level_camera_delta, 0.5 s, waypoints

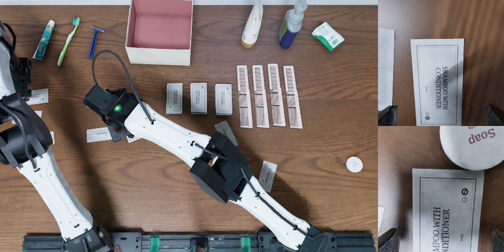R -164 876 301, -10 97 24, 91 0 41, 64. L -468 837 398, -17 99 -3, -15 1 99, 62. Camera 891, 1 95 32, 100 -1 0

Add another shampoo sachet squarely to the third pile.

R500502500500500500476 L500500500500500500501
